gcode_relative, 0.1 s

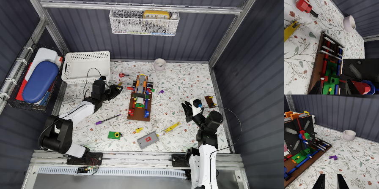R 269 -259 214, 84 50 -20, 51 -86 2, 19. L 401 122 137, 65 -56 -51, 7 -62 78, 35. Camera -100 -15 981, 48 -1 -88, 2 -100 2

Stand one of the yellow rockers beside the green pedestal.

T1 G91 G1 X0.5 Y-1.0 Z0.3 A0.0 B-0.2 C-0.3 S17.4
T2 G91 G1 X2.8 Y2.9 Z-2.3 A3.0 B1.6 C-2.4 S35.6
